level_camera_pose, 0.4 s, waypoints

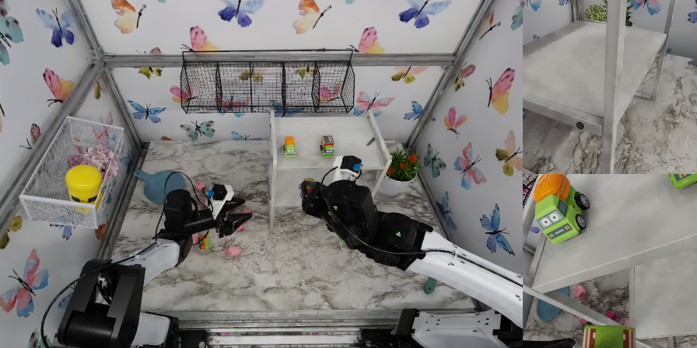R 119 541 402, -32 39 86, 83 56 6, 24. L -45 677 428, 91 14 38, 39 -4 -92, 46. Camera 872, 0 77 63, 100 -1 0
R530635351468539586583556506024 L489669357591514538539496408046

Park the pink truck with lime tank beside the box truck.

R552619362496556583600504501019 L463693368561535571576499435045
